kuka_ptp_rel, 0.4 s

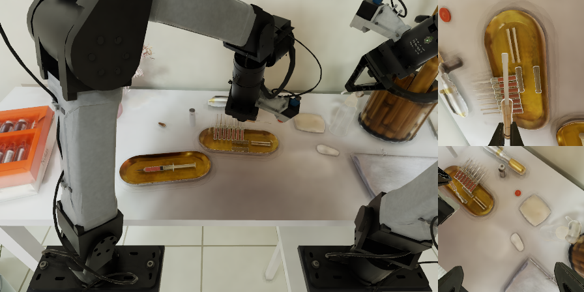R joints -23 76 76 -73 -29 -59, 278 -256 229, 42 36 -84, 65 -76 0, 91. L joints -45 106 81 -49 -12 62, 313 -31 101, 33 -4 -94, -91 25 -33, 7. Camera -182 46 486, 72 -4 -70, -2 -100 4

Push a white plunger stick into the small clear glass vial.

R: PTP_REL {A1 0.01, A2 -0.01, A3 -0.06, A4 0.07, A5 -0.14, A6 -0.11}
R: GRIP(92.0)
L: PTP_REL {A1 1.89, A2 12.38, A3 16.37, A4 -17.68, A5 3.81, A6 -6.04}
L: GRIP(0.0)
